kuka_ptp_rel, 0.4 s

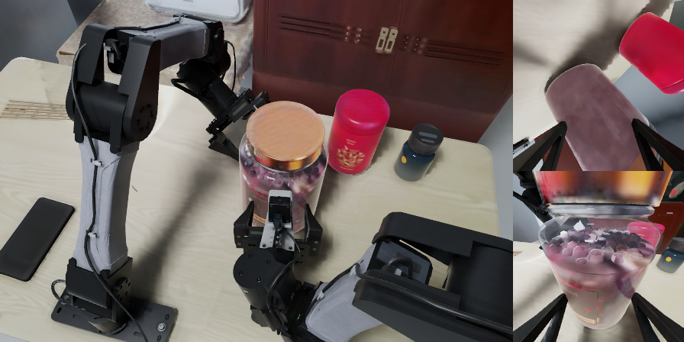R joints 77 100 23 60 67 15, 216 17 105, 98 15 -13, 16 -99 2, 90. L joints -5 126 100 -84 53 -17, 345 86 112, -29 -77 -57, 49 -63 61, 92. Camera -125 -28 700, 56 14 -82, 25 -97 0

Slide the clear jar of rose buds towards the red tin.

R: PTP_REL {A1 -13.87, A2 3.72, A3 4.06, A4 6.26, A5 -22.75, A6 -7.35}
R: GRIP(90.3)
L: PTP_REL {A1 4.16, A2 5.83, A3 10.17, A4 0.59, A5 1.80, A6 -5.19}
